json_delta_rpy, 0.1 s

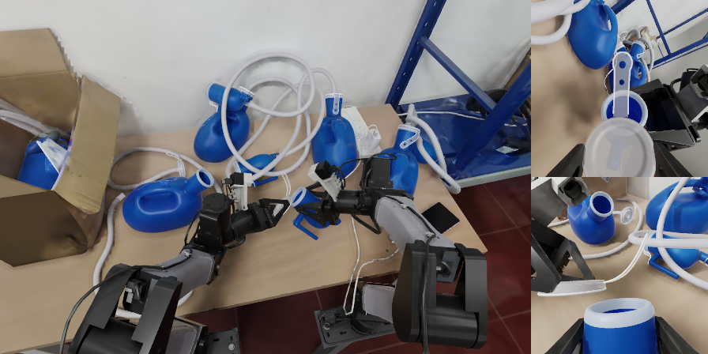R 275 -120 138, 48 77 -41, 82 -56 -11, 61. L 262 -47 147, 39 -89 -21, -40 -38 83, 61. Camera -117 56 793, 59 -11 -80, -19 -98 0

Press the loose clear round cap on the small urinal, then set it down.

{"right": {"grip": 0.22}, "left": {"position": {"x": 4.5, "y": -7.5, "z": 0.6}, "rotation": {"roll": -0.1, "pitch": -0.1, "yaw": 0.0}, "grip": 0.21}}
